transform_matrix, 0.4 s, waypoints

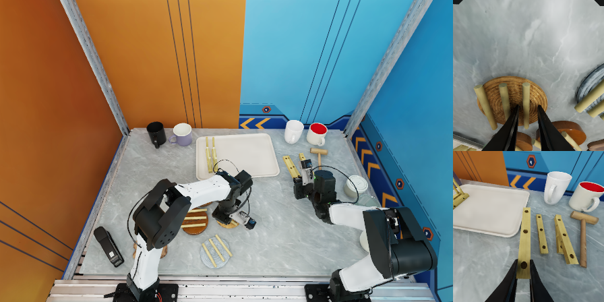R 397 -237 78, 83 21 -52, 25 -97 1, 17. L 257 50 20, 0 1 -100, -85 52 0, 29. Camera -129 51 874, 65 0 -76, 0 -100 0
right matrix: 0.501 0.249 0.829 0.397 0.140 -0.968 0.206 -0.237 0.854 0.013 -0.520 0.078; gripper: 0.017
left matrix: -0.523 -0.852 0.002 0.257 -0.852 0.523 0.009 0.050 -0.009 0.003 -1.000 0.020; gripper: 0.029

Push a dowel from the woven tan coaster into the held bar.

right matrix: 0.474 0.404 0.782 0.367 0.218 -0.915 0.340 -0.207 0.853 0.009 -0.522 0.087; gripper: 0.000
left matrix: -0.523 -0.852 0.003 0.257 -0.852 0.523 0.008 0.050 -0.008 0.001 -1.000 0.020; gripper: 0.028
